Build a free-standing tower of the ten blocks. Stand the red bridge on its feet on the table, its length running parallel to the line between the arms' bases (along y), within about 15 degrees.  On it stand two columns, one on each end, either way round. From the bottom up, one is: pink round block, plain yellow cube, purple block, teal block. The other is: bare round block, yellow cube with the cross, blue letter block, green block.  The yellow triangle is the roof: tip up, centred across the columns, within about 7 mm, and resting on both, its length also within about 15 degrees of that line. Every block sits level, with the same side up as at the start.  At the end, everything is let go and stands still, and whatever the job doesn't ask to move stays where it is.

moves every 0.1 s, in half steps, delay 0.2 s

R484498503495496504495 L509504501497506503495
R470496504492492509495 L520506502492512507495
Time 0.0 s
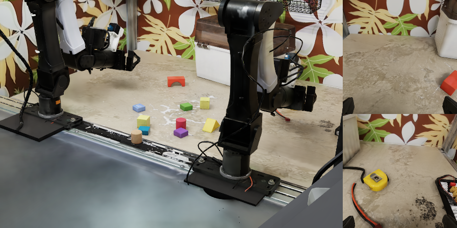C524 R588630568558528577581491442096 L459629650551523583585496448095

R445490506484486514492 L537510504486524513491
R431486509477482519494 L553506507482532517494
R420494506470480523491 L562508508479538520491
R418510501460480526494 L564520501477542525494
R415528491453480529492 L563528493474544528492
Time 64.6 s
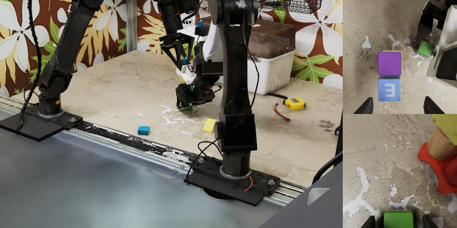C524 R508651599467573560587499549053 L504620618527594480444498417053

R501506496498500501481 L426468456501506497500
R502506495497500499492 L428474457501506497500
R502486495497500499492 L431474458502506495500
R504466494497498499492 L431474460504506492500
R506436498 L444474466504508492500
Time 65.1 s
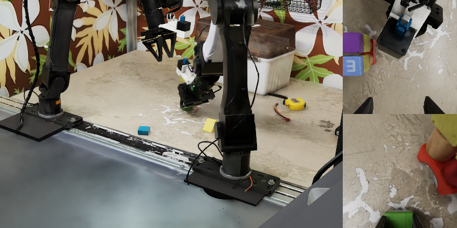C524 R508651599467573560587499549029 L489617609525594478443496418053

R505408502497496499490 L457478474504506492500
R504392511504494499490 L468482481504506492500
R502386518504488501490 L478492478502510495500
R501396515500482500490 L488496477502516495500
R502410512497482499490 L496496476504518492500
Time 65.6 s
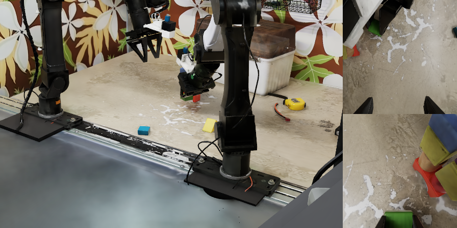C524 R508639601467574559587499550029 L480616603525594478442497419053

R501412521497474499490 L498506463504528492500
R498418530497464499490 L498514452504536492500
R496434527498466501490 L500508458503532490500
R496462531494460500490 L501512453503536490500
R493486528489454499490 L500516449502540489500
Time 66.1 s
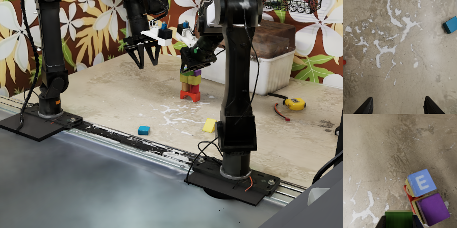C524 R509621611461572558580496560029 L480621596520595475430496428053

R491494541491450499490 L499524435501546489500
R491498543494448500490 L500526430501550489500
R491508518494458502490 L502526432501550489500
R490516497494468502490 L505526433498550488500
R492510477493478504490 L503530434499550490500
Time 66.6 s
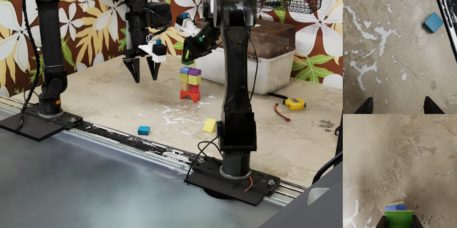C524 R509622623450574545564496577029 L479628584513595471414496449053

R492496482496486506490 L503534434497550492500
R494488489498490505490 L502538432496550495500
R497486492499494504490 L502542432496548495500
R497486492499494504490 L500540432496548495500
R497486492499494504490 L500536439496544495500
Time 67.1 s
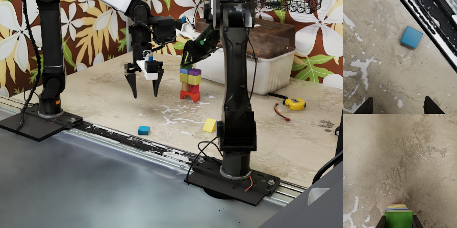C524 R508625621448575540559498581029 L479636571506595468403498478053

R500488494499496504490 L502526455496534495500
R501490496 L502520461494530496500
R501494496 L499518466495526498500
R499496498 L497516467495524498500
R497496499 L496514470496522499500
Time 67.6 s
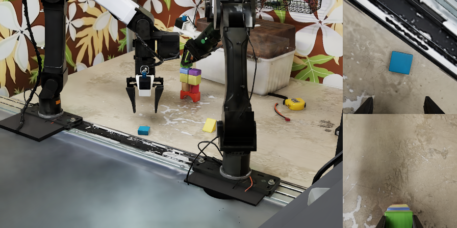C524 R508624621445574538557500582029 L480643562500595468400500499053

R498496501 L495510474496518499500
R501496502 L495506480496514499500
L494506483496514499500
R501496502 L494506483496514499500
L491510480496514501500
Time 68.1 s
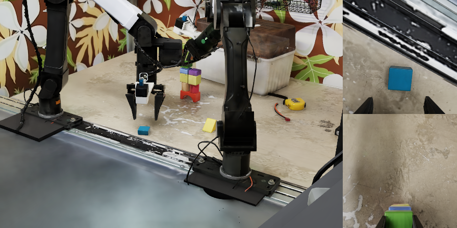C524 R508624620445574538557500582029 L480645558498595468400501508053

R501496502 L491508480497514503500
L491504486495510504500
L493502492496508501500
L494496496496506501500
L494496496496506501500
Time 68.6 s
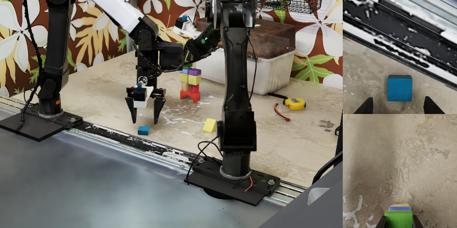C524 R508624620445574538557500582029 L480647556496595468401500513053

L494496494496504501500
L494496494496504501500
L494496496
L494496496
L497496497
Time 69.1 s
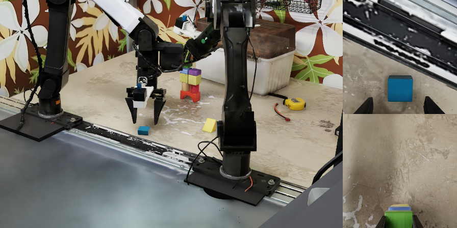C524 R508623620445574538557500582029 L480647555496594467401501515053

L497496497
L497498499
hold
hold
hold
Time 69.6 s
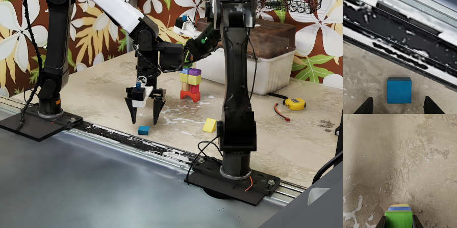C524 R508623620445574538557500582029 L479647555495594466401501515053

R498506501
R496514501
R496516501
R497516499
R499520496
R500520494
R499522492
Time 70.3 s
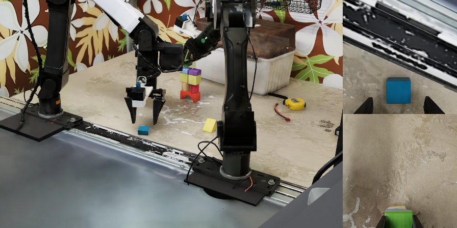C524 R508623622445573540557498582029 L479647555495594466401500515053

R499522492494500500490
R500520494 L498514494
R501512496 L498530488
R501512496 L497536491
R501512496 L499538496
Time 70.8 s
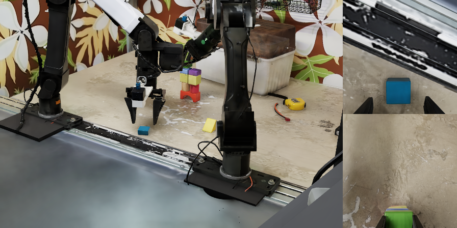C524 R508624621445573540557498582029 L479648554495594466401501516053

R501510497497500499526 L503528501
R499508498497500499526 L504520501
R501488497497502499519 L503514501
R504466494496504499500 L501514502
R519444481496518499500 L499514503
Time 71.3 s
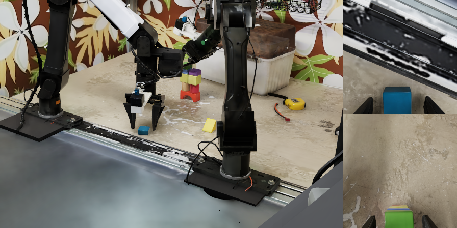C524 R508624621445574539557499582052 L479651553496594466401501517053

R532422470497530497500 L497514503501496504500
R530424471501528496500 L496514501
R533432461502536495500 L499508503
R540452457501542496500 L501504502
R546480450496550495500 L501502502500498500466
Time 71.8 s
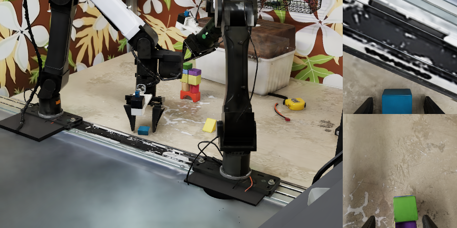C524 R510617616450575543566501575052 L478652553495594466401500516053

R551480457500554494500 L501502502500500500466
R551482464504554494500 L499502503500500500482
R550482466506554494500 L499502503500500500492
R551486470507556496500 L503482509501496502492
R555492471506558494500 L506462517501492502492
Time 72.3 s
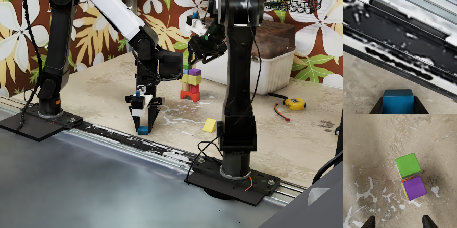C524 R518619603466581548584504554052 L479653553495594466401500515028

R554494473507556496500 L519442536501482502490
R552494474509552495500 L534424550499474498490
R542488486509544495500 L535426547501476496490
R543490483509544495500 L534426550501474496490
R544494481509546497500 L533430552499470498490
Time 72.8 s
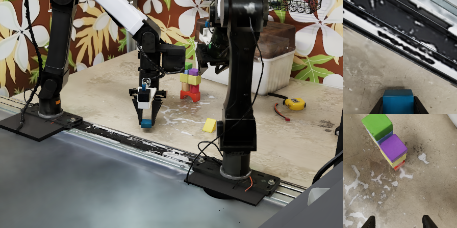C524 R526624593484584552597503526052 L483647560497594466400499504028

R534492482509538497500 L525442542499476498490
R537492479509540497500 L529442549499472498490
R542492479509544497500 L529442549499470498490
R535492484509536497500 L526448540499476498490
R539494478508540497500 L531450548499472498490
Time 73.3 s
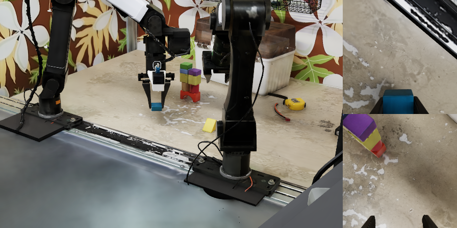C524 R532628586496585552600502503052 L488639569503594466401499487028

R544498474508544497500 L532452550498470501490
R551506464505552496500 L540448562498464501490
R556508460505554496500 L545448569498460501490
R556508460505556496500 L544452567498460501490
R557510457503558497500 L544454567498460501490
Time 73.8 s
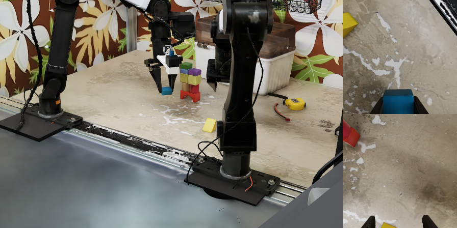C524 R538633578509587548598501480052 L496630581512594468406501467028

R556506460505554496500 L544456567498460501490
R553506463503550497500 L544458567498460501490
R526500470505534496500 L542462568498460501490
R502494480505522496500 L542464568498460501490
R474494479504514494500 L541470571498458501490
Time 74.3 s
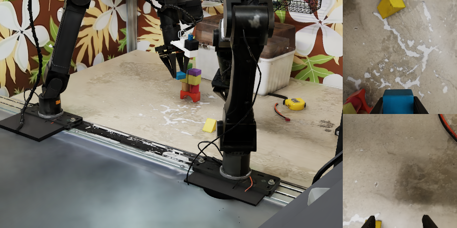C524 R545638569521588542588502453052 L505624595519594472417500444028

R454498478504508494500 L542472572500458500490
R449506475504508494500 L541482571501458502490
R459508474504510494500 L539488565501462502490
R476502481506512494500 L528492552503470501490
R483500487506512494500 L517494538503478501490
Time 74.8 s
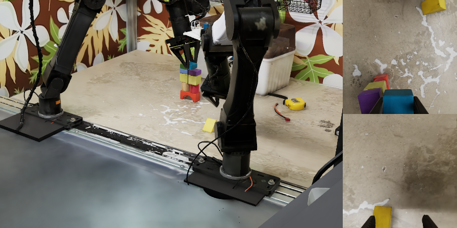C524 R534640565520589542588502453052 L514622608525594476433499425028

R488498489506512494500 L512490528504484499490
R489500491506510492500 L513488525503488497490
R492502490504508492500 L512488523505490496490
R495502491504508492500 L513488525505492496490
R502502495503508490500 L512488521505494496490
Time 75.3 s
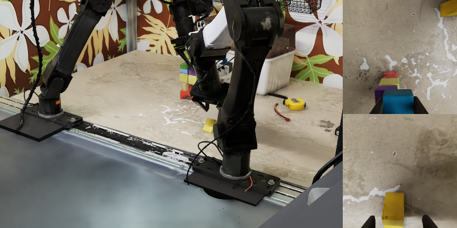C524 R529642563521588543587503451052 L516623612526594477441496419028

R502502495501506491500 L511486520507494496490
R501502496501506491500 L510486516507496496490
R498502494501506491500 L508486516507496496490
R500502494503504490500 L510484516506498494490
R507500496503504490500 L510484516506498494490
